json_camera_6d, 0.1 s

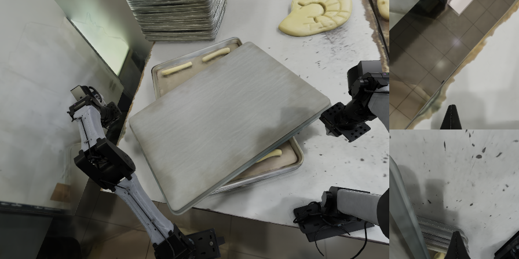R 420 9 606, 16 38 91, 51 76 -40, 0. L -351 -58 883, 6 3 100, 81 -58 -3, 0. Camera 732, -24 -46 -86
{"right": {"position": [0.420, 0.009, 0.606], "rotation": [0.847, -0.527, 0.072, 0.509, 0.762, -0.400], "gripper": 0.000}, "left": {"position": [-0.351, -0.058, 0.883], "rotation": [-0.580, -0.812, 0.062, 0.813, -0.582, -0.028], "gripper": 0.000}}

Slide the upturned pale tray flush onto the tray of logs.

{"right": {"position": [0.411, 0.013, 0.617], "rotation": [0.841, -0.535, 0.075, 0.514, 0.749, -0.419], "gripper": 0.000}, "left": {"position": [-0.319, -0.078, 0.881], "rotation": [-0.591, -0.805, 0.057, 0.805, -0.593, -0.036], "gripper": 0.000}}
